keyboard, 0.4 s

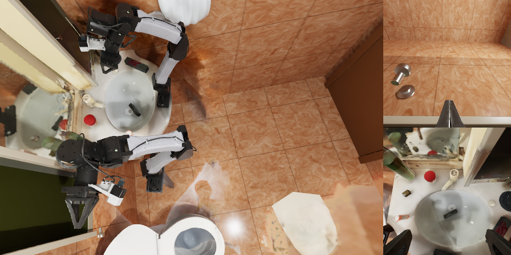R -371 714 568, -58 80 -15, -20 4 98, 92. L -292 581 -45, 2 0 -100, -5 -100 0, 0. Camera 1058, 0 94 35, 100 0 0

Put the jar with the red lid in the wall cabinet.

R> a1 r1 w1 x1 L> d1 r1 w2 e1
